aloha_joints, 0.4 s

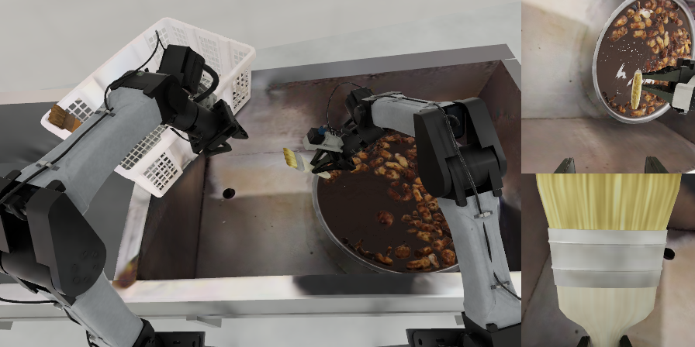R joints 14 147 106 -49 -53 -84, 422 -59 -27, -19 78 -60, 98 18 -8, 19. L joints -17 108 93 -55 22 -40, 396 116 150, 20 -45 -87, 27 -83 49, 45. Camera 1 -2 693, 49 10 -86, 0 -99 -12
[-0.290, 1.878, 1.629, -0.965, 0.383, -0.689, 0.49, 0.242, 2.567, 1.857, -0.860, -0.923, -1.473, 0.21]

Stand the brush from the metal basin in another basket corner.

[-0.301, 1.880, 1.601, -0.924, 0.470, -0.680, 0.49, 0.315, 2.594, 1.953, -0.840, -1.069, -1.511, 0.00]
